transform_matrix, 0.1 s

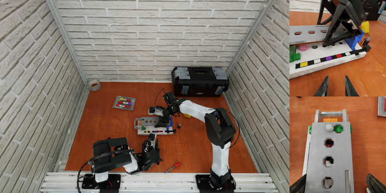R 345 4 66, -4 63 -77, 100 4 -2, 92. L 216 12 51, 87 -37 -34, -34 -93 14, 26. Camera -118 80 895, 62 0 -78, 0 -100 1
right matrix: -0.017 0.999 -0.037 0.345 0.773 0.037 0.633 0.004 0.634 -0.017 -0.773 0.066; gripper: 0.092
left matrix: 0.365 -0.338 0.867 0.216 0.007 -0.931 -0.366 0.012 0.931 0.139 -0.337 0.051; gripper: 0.026

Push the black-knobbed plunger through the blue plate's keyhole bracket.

right matrix: -0.004 0.998 -0.056 0.338 0.778 0.038 0.627 -0.005 0.628 -0.041 -0.777 0.074
left matrix: 0.366 -0.338 0.867 0.215 0.008 -0.931 -0.365 0.012 0.931 0.140 -0.338 0.051
